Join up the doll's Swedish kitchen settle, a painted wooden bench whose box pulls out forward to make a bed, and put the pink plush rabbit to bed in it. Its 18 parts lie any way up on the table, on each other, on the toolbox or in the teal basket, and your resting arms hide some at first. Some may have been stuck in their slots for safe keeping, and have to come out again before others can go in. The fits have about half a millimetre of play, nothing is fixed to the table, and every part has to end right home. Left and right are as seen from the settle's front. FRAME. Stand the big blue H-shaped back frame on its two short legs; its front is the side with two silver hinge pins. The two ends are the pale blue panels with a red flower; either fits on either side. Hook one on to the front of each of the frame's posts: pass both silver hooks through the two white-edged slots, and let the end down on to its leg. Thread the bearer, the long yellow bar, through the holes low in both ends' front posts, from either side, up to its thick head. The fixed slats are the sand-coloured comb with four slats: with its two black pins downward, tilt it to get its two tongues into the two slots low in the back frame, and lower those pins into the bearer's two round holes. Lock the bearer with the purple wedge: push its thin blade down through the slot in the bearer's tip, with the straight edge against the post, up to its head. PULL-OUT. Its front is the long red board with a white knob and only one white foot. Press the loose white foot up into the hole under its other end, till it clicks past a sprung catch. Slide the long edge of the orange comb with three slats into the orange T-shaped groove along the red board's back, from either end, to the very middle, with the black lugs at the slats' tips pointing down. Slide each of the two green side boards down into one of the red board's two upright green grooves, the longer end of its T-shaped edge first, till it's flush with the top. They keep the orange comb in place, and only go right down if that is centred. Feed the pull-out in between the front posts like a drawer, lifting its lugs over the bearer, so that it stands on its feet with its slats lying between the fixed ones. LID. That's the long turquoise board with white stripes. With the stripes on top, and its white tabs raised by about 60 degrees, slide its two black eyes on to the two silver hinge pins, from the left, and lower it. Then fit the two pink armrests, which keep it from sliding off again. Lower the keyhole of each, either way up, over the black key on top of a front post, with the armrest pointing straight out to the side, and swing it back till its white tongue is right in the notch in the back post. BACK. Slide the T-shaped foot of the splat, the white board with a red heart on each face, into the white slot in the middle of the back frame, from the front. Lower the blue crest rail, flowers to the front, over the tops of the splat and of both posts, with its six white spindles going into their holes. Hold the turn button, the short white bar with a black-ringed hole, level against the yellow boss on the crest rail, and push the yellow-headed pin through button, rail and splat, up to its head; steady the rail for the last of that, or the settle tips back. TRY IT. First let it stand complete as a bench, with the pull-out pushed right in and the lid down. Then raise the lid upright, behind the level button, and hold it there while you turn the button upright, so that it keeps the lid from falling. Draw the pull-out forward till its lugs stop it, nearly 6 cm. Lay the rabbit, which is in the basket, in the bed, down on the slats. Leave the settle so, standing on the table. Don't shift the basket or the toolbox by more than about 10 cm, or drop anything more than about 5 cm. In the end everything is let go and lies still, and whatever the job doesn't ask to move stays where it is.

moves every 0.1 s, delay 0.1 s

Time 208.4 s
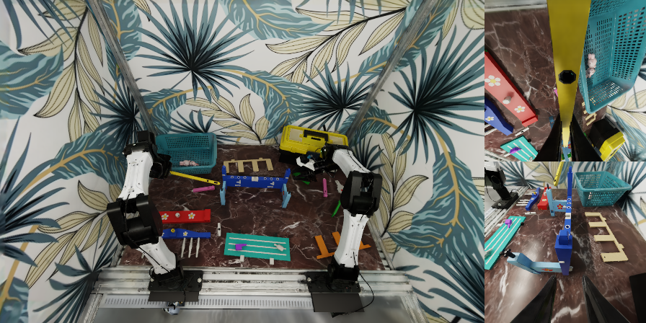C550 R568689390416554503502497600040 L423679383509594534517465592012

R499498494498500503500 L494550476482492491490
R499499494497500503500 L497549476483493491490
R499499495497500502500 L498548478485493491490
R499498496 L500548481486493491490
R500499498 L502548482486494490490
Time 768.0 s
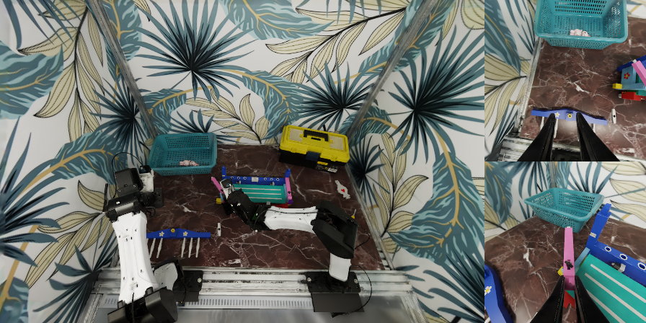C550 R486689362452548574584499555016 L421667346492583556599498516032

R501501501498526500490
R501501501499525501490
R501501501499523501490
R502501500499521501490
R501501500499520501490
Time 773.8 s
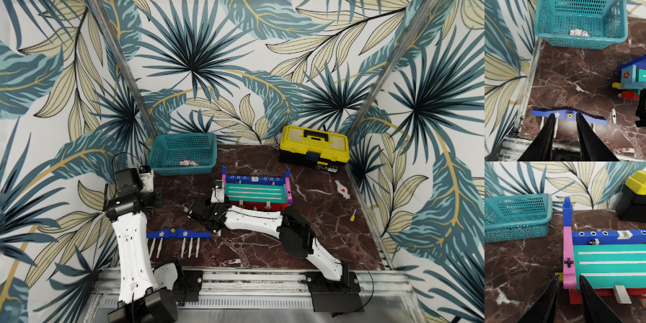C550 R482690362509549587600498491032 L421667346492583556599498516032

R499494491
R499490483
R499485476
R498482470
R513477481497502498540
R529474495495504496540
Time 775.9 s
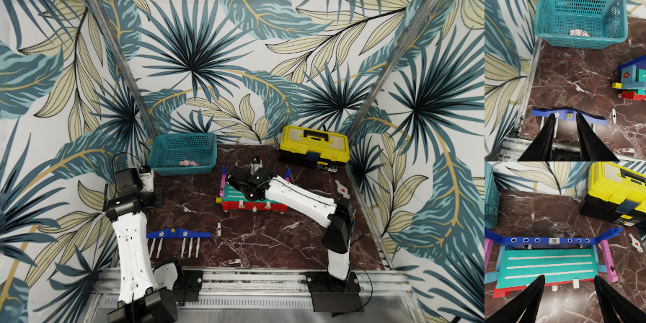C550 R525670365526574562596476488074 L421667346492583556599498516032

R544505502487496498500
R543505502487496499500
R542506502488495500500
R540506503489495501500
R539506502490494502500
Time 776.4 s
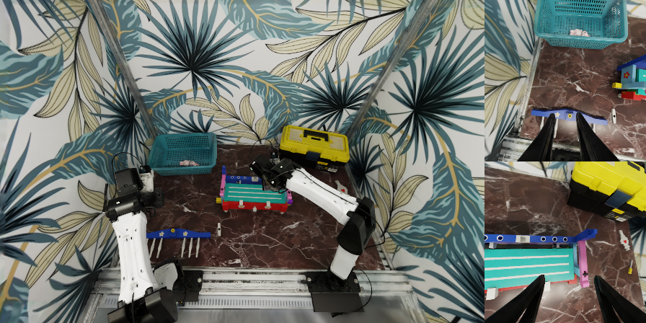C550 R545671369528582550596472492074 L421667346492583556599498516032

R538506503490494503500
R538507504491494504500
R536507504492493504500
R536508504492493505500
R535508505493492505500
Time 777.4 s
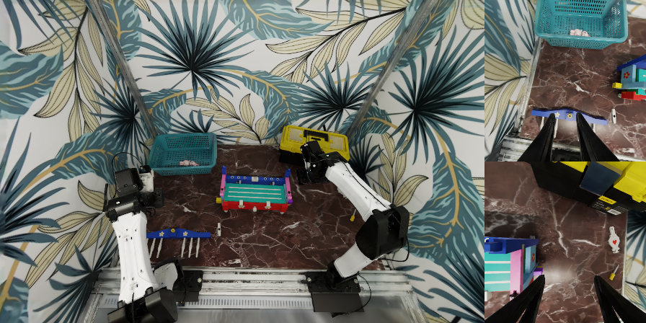C550 R581676376519592535598479501074 L421667346492583556599498516032

R532511506498491507500
R531511506499491507500
R530512507500491507500
R530514508500491508500
R529516509500491508500
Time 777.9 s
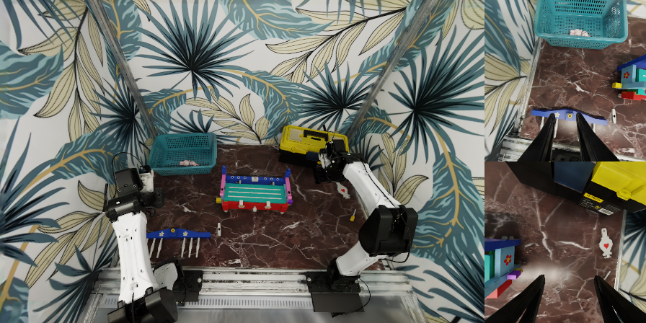C550 R599680378512593533599485505074 L421667346492583556599498516032

R529521510500491508500
R528526510500490507500
R527527510501491507500
R526528510502491507500
R526529511503491507500
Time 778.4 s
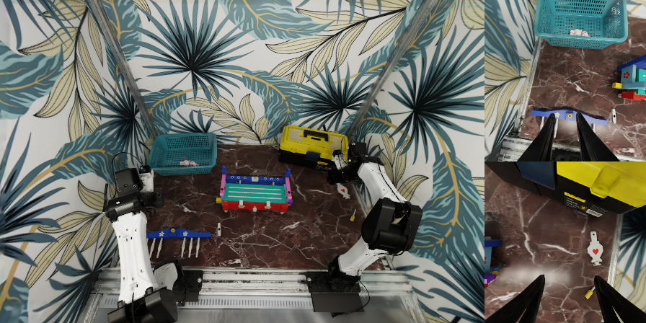C550 R615685381506594535599491509074 L421667346492583556599498516032

R525529512504491507500
R525531511504492507500
R524531511505492507500
R522531510505493506500
R512524508504493506500
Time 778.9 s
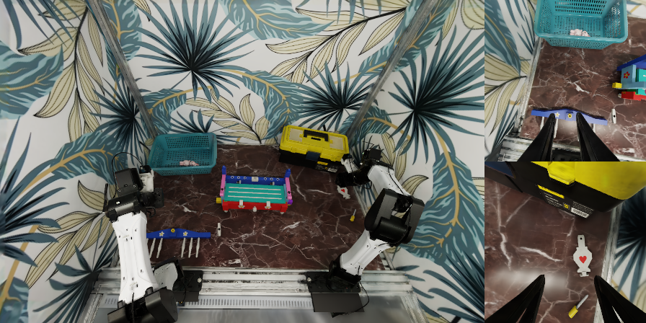C550 R630695384500592539599494513074 L421667346492583556599498516032

R508521508504494505500
R505519507504494505500
R506519506504495505500
R505519504503496505500
R503517503502497505500
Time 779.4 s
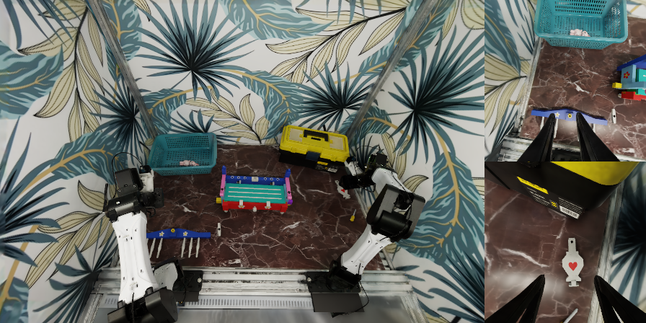C550 R637701386497590543598495517074 L421667346492583556599498516032

R500515503502497505500
R499515502501497505500
R499514501501497505500
R500514501501498505500
R500513502501498505500
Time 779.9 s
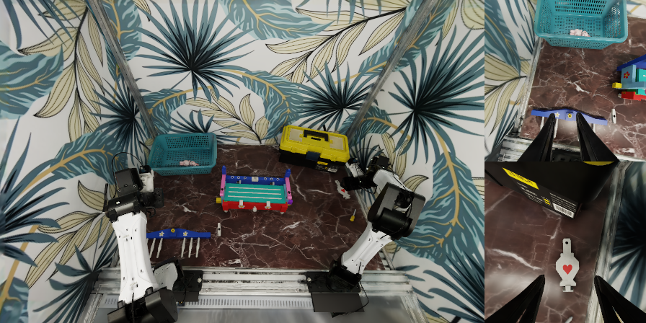C550 R640704387496590544598495518074 L421667346492583556599498516032

R498511502501498505500
R495509501501498505500
R494505502501498505500
R494505501501498505500
R494505501501498505500
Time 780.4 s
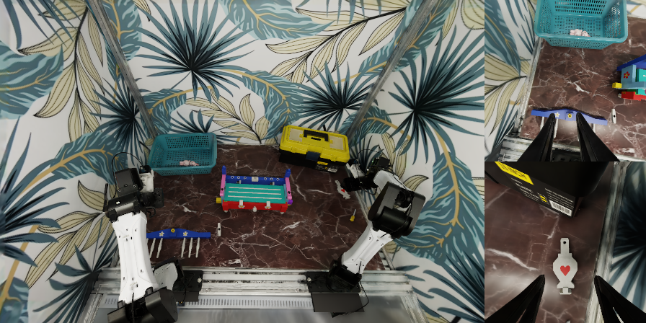C550 R641706387496590544598496519074 L421667346492583556599498516032

R495505501501499504500
R495505501501499504500
R496504500
R497504499
R499503498
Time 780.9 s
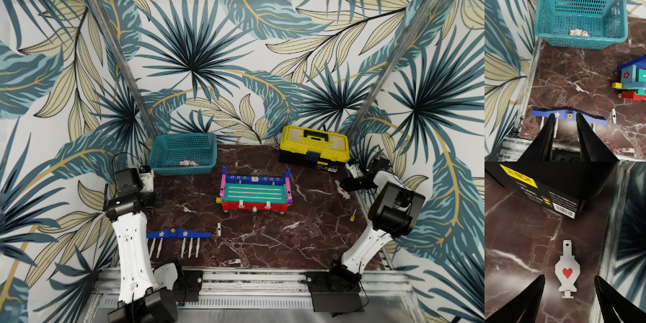C550 R640706388492589546598498520074 L421667346492583556599498516032

R499503498
R499503497
R499502498
hold
hold
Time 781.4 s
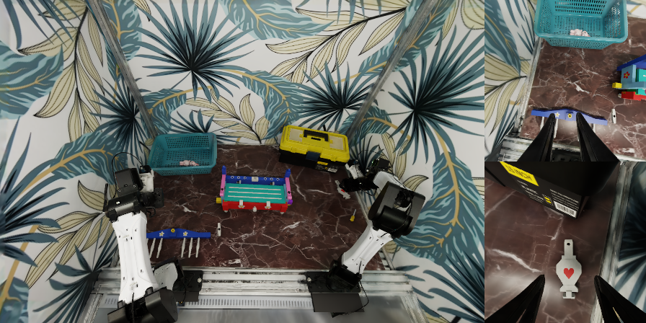C550 R640707388491589545598500520074 L421667346492583556599498516032

hold
R499510500
R499517501499500499500
R498522501
R499516502
R501512503
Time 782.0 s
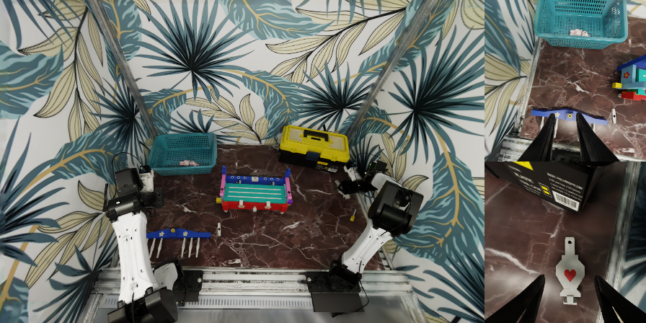C550 R640712387490589544598501520074 L421667346492583556599498516032

R502508505
R501509504
R501510503
R501510502
R501507503
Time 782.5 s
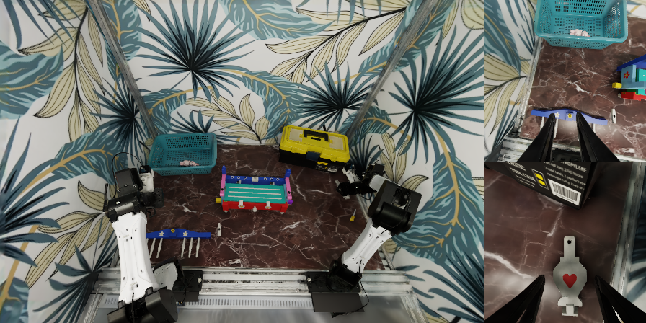C550 R640716387491589545598500520074 L421667346492583556599498516032

R501507502
R501507502
R500506502
R500505501
R500502501
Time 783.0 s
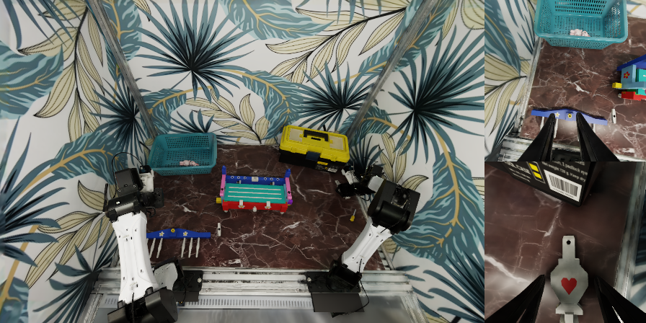C550 R640719388491589545598500520074 L421667346492583556599498516032

hold
hold
hold
R500501501499500499460
R499501501499500499460
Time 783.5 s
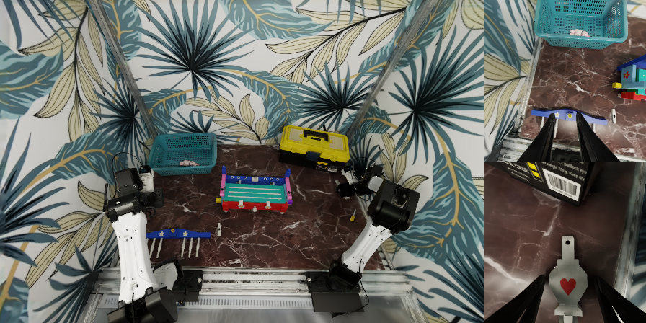C550 R640719388491589545598499520065 L421667346492583556599498516032

R499501501500500500460
R500500501500500500460
R499500501500500500460
R499500501500499500460
hold
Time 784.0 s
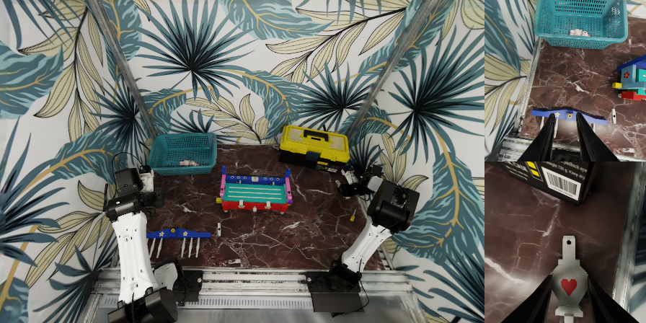C550 R640719388492589545598499520051 L421667346492583556599498516032

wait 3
R499491500 L515498500506505498500
R499483500 L531495501511510497500
R500483500 L529495501511510497500
R502475500 L533492503514512495500
R504467501 L535492505515512494500
R493461495504496500490 L539493505515514493500
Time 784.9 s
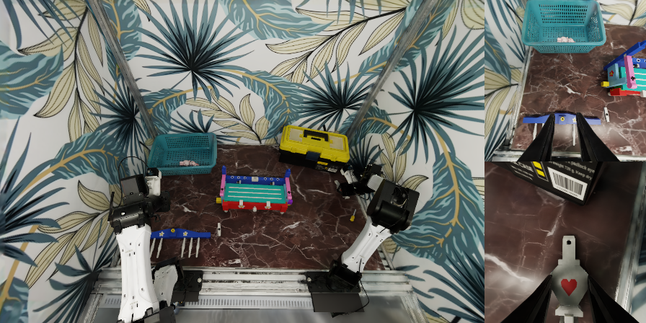C550 R639718387490590542598501521051 L431666345501576565600495504032

R481456489507491500490 L540490505516514493500
R474455485508487501490 L532490506514512493500
R466458482509484503490 L532491506513512493500
R464462480508483504490 L532490506513512493500
R463467479507483505490 L532490505513512493500
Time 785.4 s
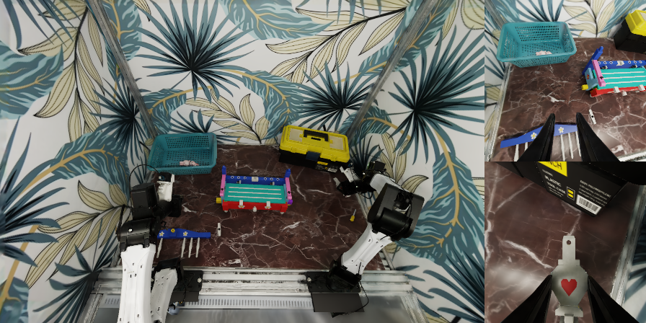C550 R632708384485588545595501531051 L445664345518564575598489485032

R462465479508482505490 L531490504513512493500
R461463479509482505490 L531489504513512493500
R462465478509483506490 L530489505513512493500
R462464477509483506490 L531488505513512493500
R461465476509482506490 L531487504513513493500
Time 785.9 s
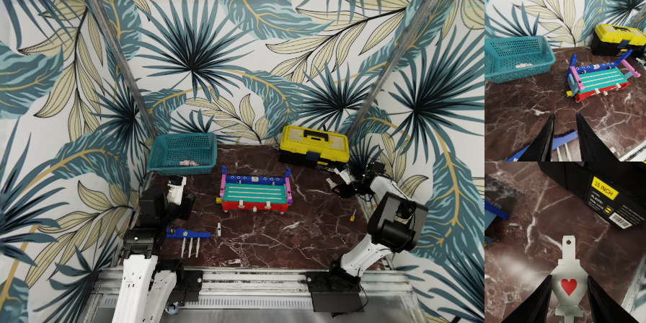C550 R620698377472584546587502549051 L457663345535552578593486467032

R461466476508483506490 L531486504513513493500
R460466475509482507490 L530486503513513492500
R459466474509482507490 L531486503513513492500
R460468474508483507490 L531486502513513492500
R459467474508483508490 L531484502513514492500
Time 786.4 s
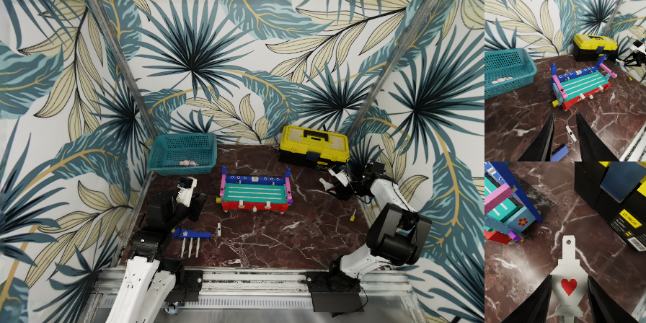C550 R607689371459579546576501566051 L468661345552540575585483450032

R459467473508483508490 L531484502513514492500
R461468473508484508490 L530483502513514492500
R460468471508484509490 L531485501512514492500
R459467471508484509490 L531486501512515492500
R460468471507484509490 L531486501512515493500
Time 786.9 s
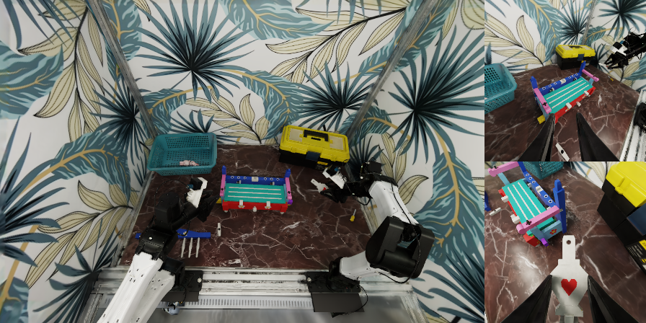C550 R594679364446572543561499579051 L480659345568527568573484434032

R460467471508484509490 L531485501512515493500
R461467471508485510490 L532484499512515492500
R462466472508485510490 L530484498512515492500
R462465471508485510490 L530484498513515492500
R462465471508485510490 L530483498513516492500
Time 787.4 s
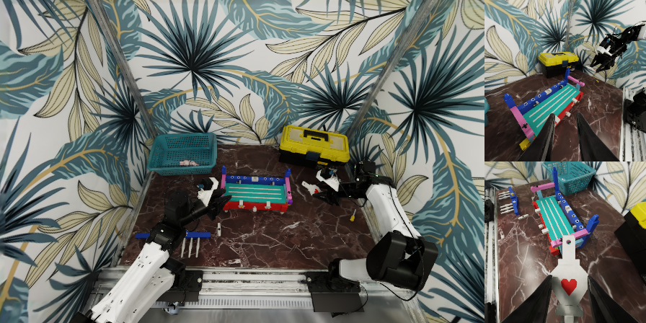C550 R580671357433565536545496589051 L491657345581517557559486420032

R463464472508486510490 L530483496512516492500
R463462473509486510490 L529483495513516492500
R464461473509486511490 L529483494512516492500
R465460474510487511490 L528482494513516491500
R466459474510487511490 L529483494512517491500
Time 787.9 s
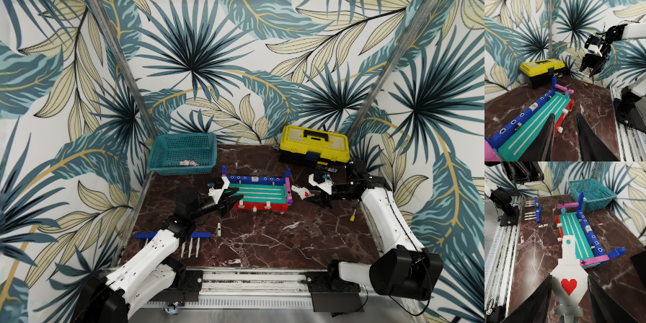C550 R566663349422558526527493596051 L503656346591507541542490410032

R465459474510487511490 L529481493513517491500
R467459476509488512490 L528479492513517492500
R478467483506493510490 L531474492515519491500
R490474490505497508490 L535471493517521489500
R497480495504500506490 L526475493514516491500
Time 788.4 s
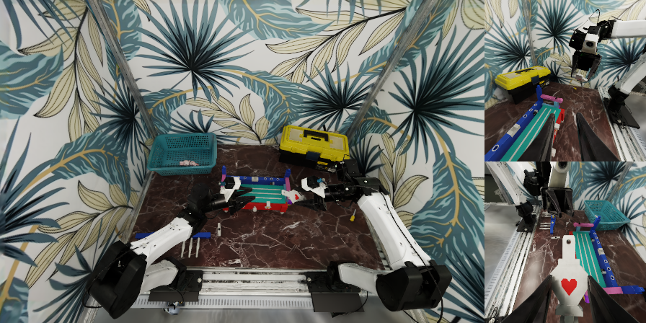C550 R554655342415550517512488599051 L515656345598498522522495403032

R499482495503500505490 L524477492513516491500
R499483495503500505490 L522475491513515491500
R499483494504500505490 L524478494512515492500
R499486495503500504490 L516484494509511494500
R500490497502500503490 L512486493508510495500
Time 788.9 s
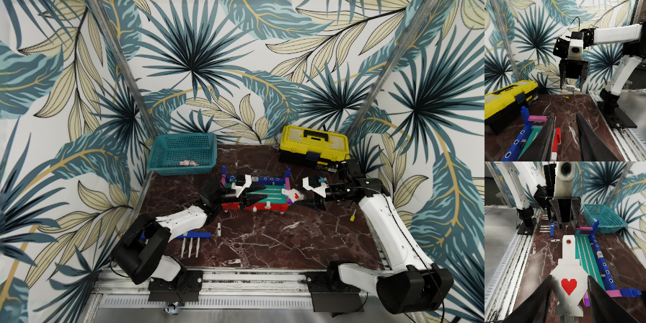C550 R553652341413547517512486598051 L526652344599489502503504400032

R500496500 L511487494507509496500
L513490496506508496500
R501502501 L512492497505507497500
R501502501 L510494497504507497500
R501502501 L510493497504507497500
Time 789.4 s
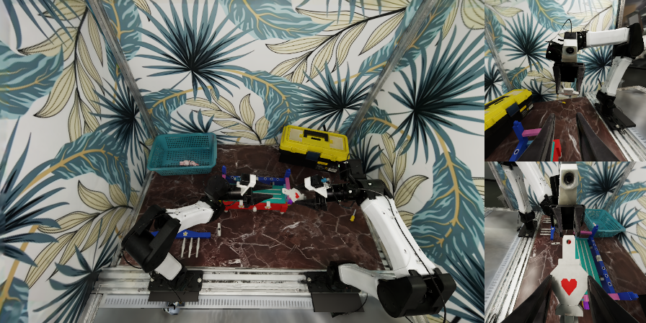C550 R553650340412544518512485598051 L530650343599486492494511401032

R501502501 L510493497504506497500
R501502501 L509494497504506498500
R500502501 L506495498503504498500
R500502501 L503496499502502499500
R500502500 L502497499
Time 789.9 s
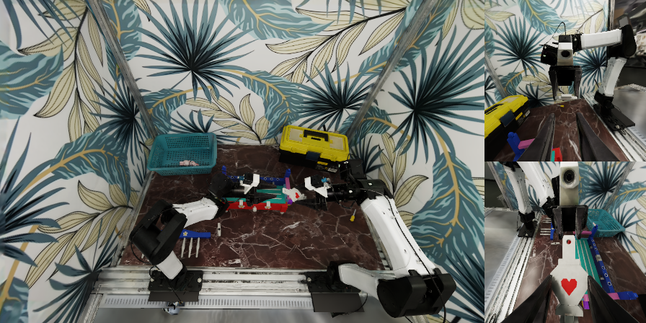C550 R553650340412544518512485598051 L533648342598484486488515402032

R500502500 L502498499
R500502500 L502498500
L501498500
hold
R500502500
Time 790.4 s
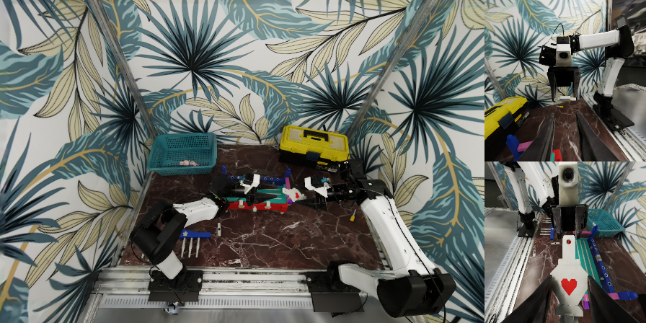C550 R553650340412544518512485598051 L533648342597484484487516402032

R500502500
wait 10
L509498499
L515497498499500500500
L519497498
L513500502497498501500
L511502506497496501500
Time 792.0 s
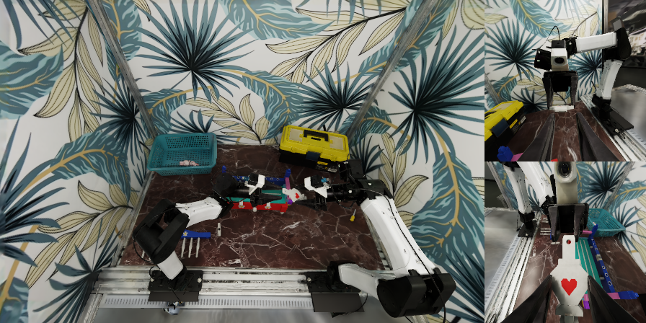C550 R553650340412545518512485598051 L537646340597483481484516403032

L510502506498496501500
L511502505498497501500
L511502505499497501500
L509502505499497501500
L509502504499497501500
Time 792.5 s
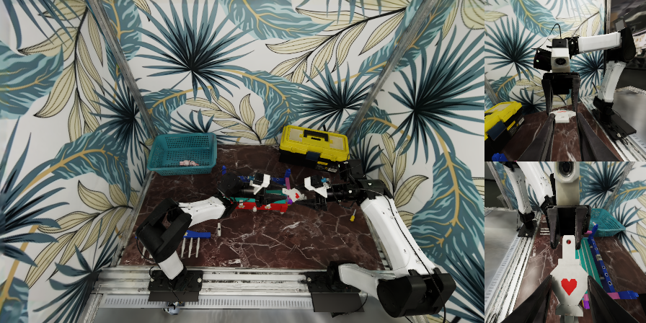C550 R553650340412545518512485598051 L541645339597483481484515402032

L508502504499497501500
L506502505499497501500
L504502505499497501500
L502503505499497501500
L501503505500497501500
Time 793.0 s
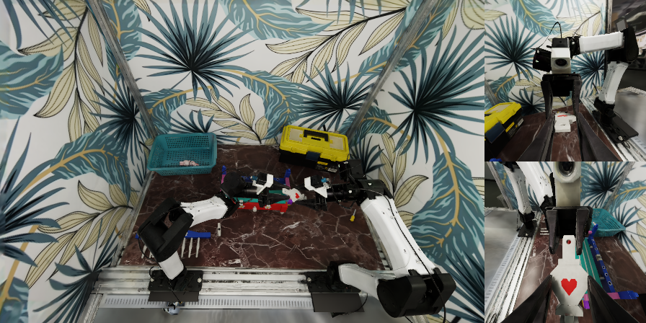C550 R553650340412545518512485598051 L543645339597483482484514402032

L501503504500497501500
L501503504500497501500
L501502503
L501501502
hold
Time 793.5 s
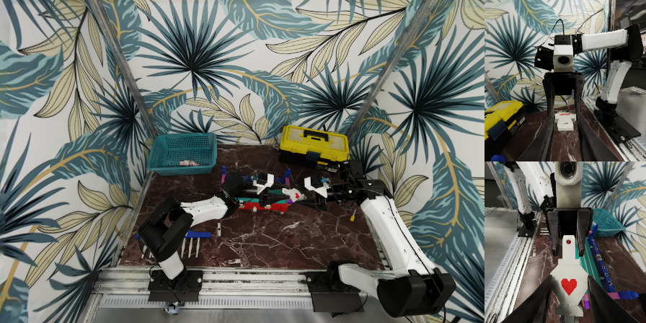C550 R553650340412545518512485598051 L544646340597484484486514402032

hold
hold
hold
L499499499500500499468
L499499499500500499468
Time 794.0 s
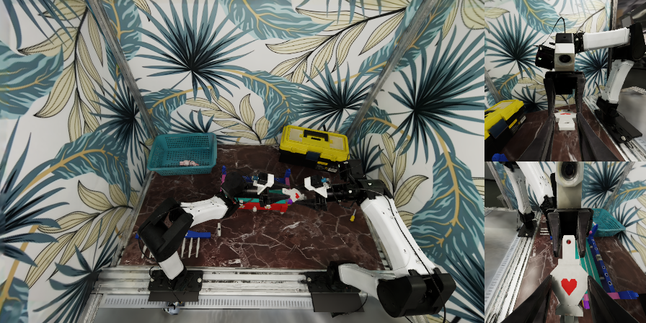C550 R553650340412545518512485598051 L544646341597484485487514402025

L499499499500500499484
L499499499500500499484
L499499499500500499484
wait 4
R500500501500500500517
R500500501501500500517
R500499501501500500516
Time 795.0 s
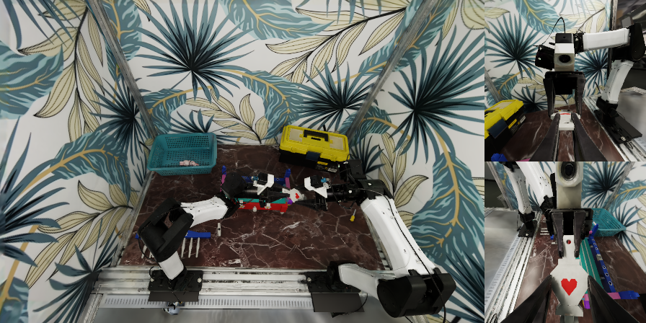C550 R553650340412545518512485598058 L544646340597483485487514402018

L500502501
L501504501
L501505501
L501505501
L501505501
L501504501
L501503501
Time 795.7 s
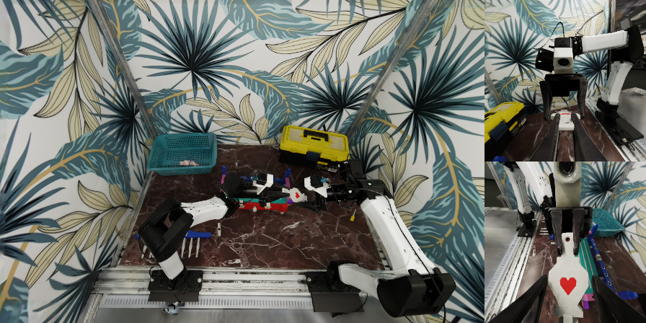C550 R553650340412545518512485598067 L544645340597482485487515402018

L500502501
hold
hold
hold
R507497499 L497503507494496502490
R514494498 L494507513488491505490
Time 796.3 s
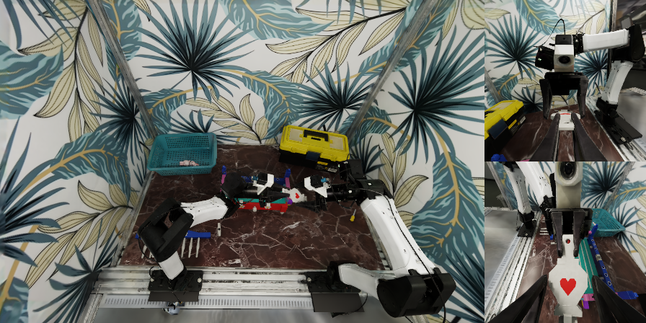C550 R553650340412545518512485598067 L544646340597483485487513402018

R519491497 L492510518483487506490
R518487494 L490508519481485507490
R516485490501497502500 L488503520482484506490
R515484489500497502500 L487503522481483506490
R510478501502496501474 L488505520483483506490
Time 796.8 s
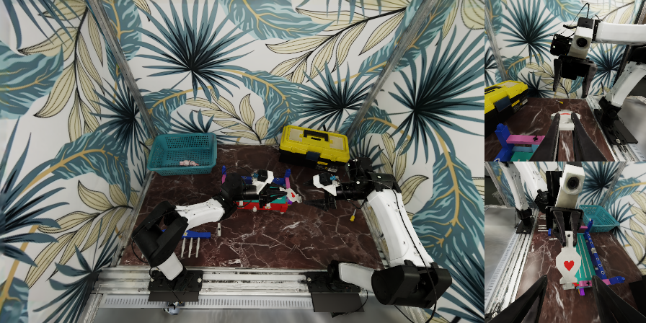C550 R561648341414547521515484598067 L542651345600491501500493400018

R505472513503495499474 L490506518484484507490
R501470521504495498485 L491506515486486506490
R501477527504497497500 L491505513487487506490
R503484530504498495500 L491503514488487505490
R503490532503499494500 L491500513489488505490
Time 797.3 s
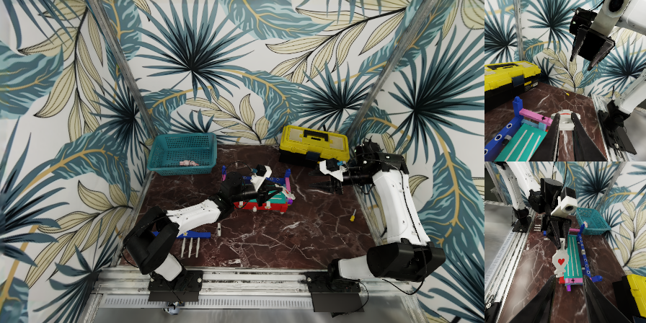C550 R565638351415548522512478597041 L540656351598504519520475405018

R503498535501499493500 L491497513490487504490
R503506536498499492500 L492493514491487504490
R502511535497499492500 L493489513492487503490
R502518534495500492500 L493488513493487503490
R501523532493500492500 L493489512493487504490
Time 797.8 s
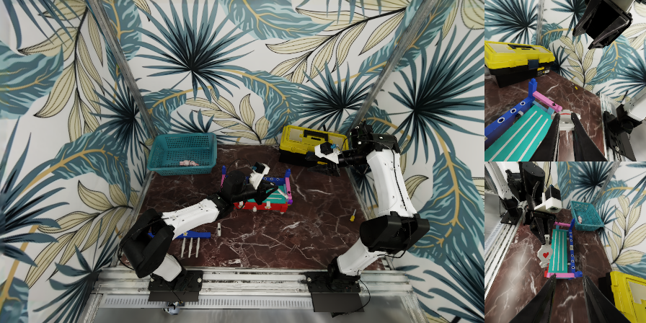C550 R567638367419555522509475596041 L537662357593519533538464415018

R501523530493500492500 L493490512493488504490
R501530526490500493500 L493490512493487504490
R500536521488501493500 L492491513493486505490
R500537516487501493500 L492491512494487505490
R499539513487501493500 L492492513494487505490
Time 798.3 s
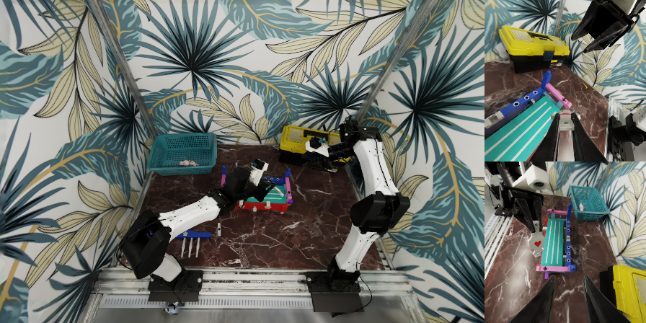C550 R567650379424563516507484598041 L534665361584532543554459426018

R499540512489500494500 L492495514494486506490
R499539510490500494500 L493496513494487506490
R499542512492500495500 L494500513494486507490
R499546513494500495500 L493504514494486508490
R499546514495500496500 L493506514494486508490
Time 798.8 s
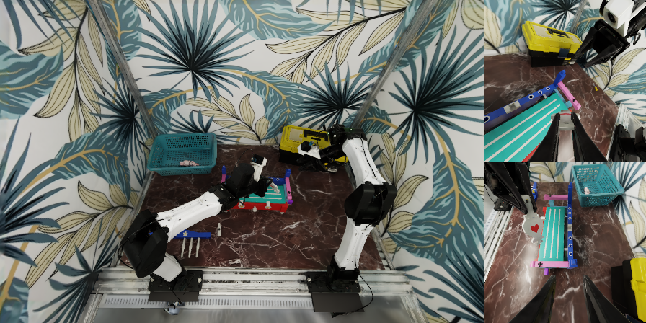C550 R567664384429569508506495600041 L532665366573544553568459439018

R499533511497500497500 L491506517494484510490
R498519507 L490506519493482511490
R498509503 L488507520494480513490
R498505500 L486509520494479514490
R498505498 L484511519495479516490
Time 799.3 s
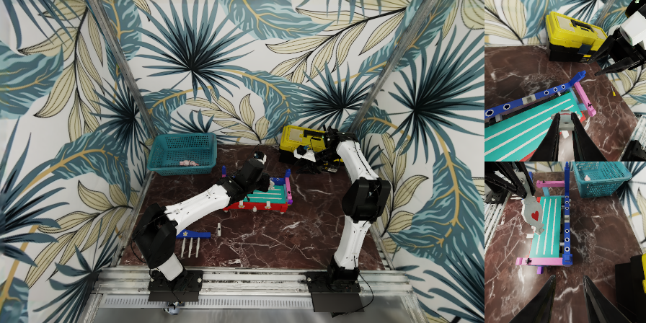C550 R567673388430572507507497600041 L529669372554558561584466457018

R498505498 L483512519495479517490
R498505498 L483511518497480517490
R498505498 L483509515498482516490
R499504498 L484507512499484514490
R500503498 L487503508500489509490
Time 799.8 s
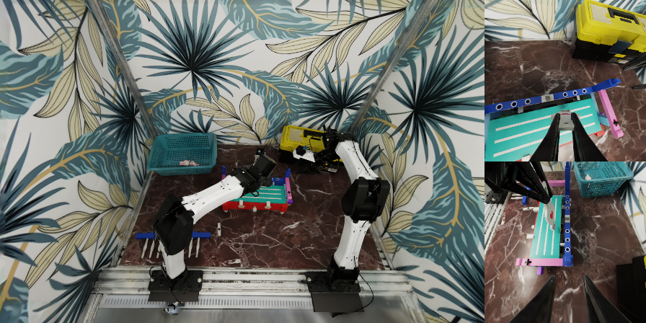C550 R567674387431572506506498600041 L526675380527570566596483478018

L489500507501491508490
L491499507501492507490
L493499509502491507490
L493500509502491507490
L493501508501491508490
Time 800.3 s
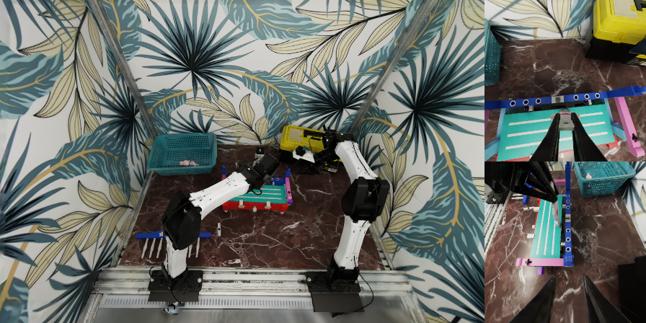C550 R567674387431572505506498600041 L523677382514572568599493488018

L494499506501493507490
L495497504502495504490
L495496501502497503490
L497496501502497502490
L498496501502498501490
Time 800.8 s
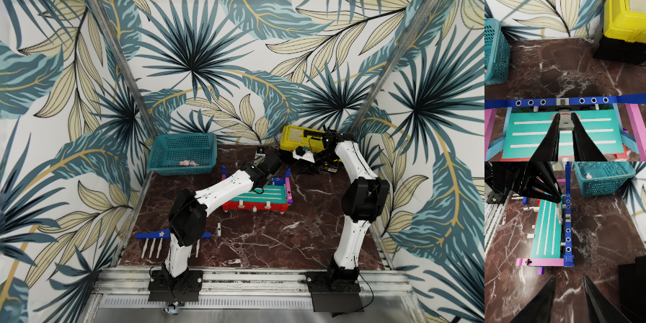C550 R567674387431572505506499600041 L521678384506573568600499493018

L499495501
L500496501
L501496501
L501497501
L500498501
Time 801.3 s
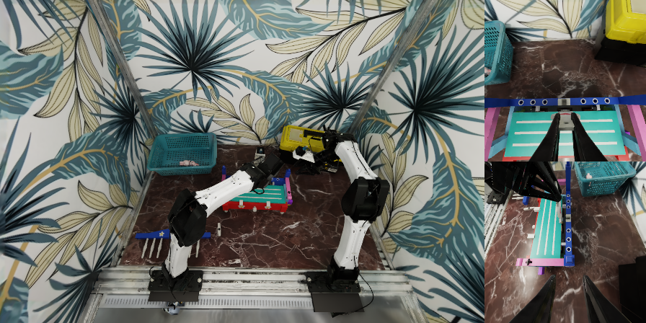C550 R567674387431572505506499600041 L521678384504572569600500495018

hold
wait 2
R493506501
R487512501499500499500
R484514502
R487507504
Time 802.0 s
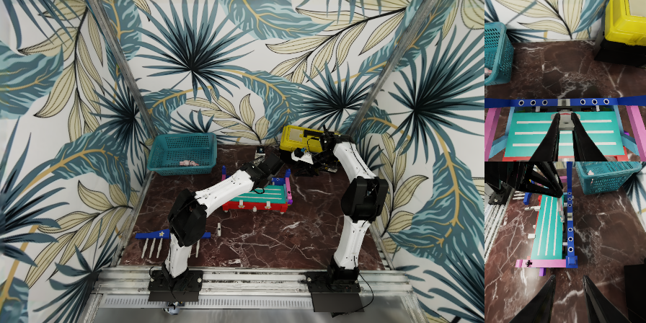C550 R565677386431572503506502600041 L521677384504572569600499495018

R490505506
R492503507503501500500
R491503506503500500500
R490502506504500500500
R490503505503500500500
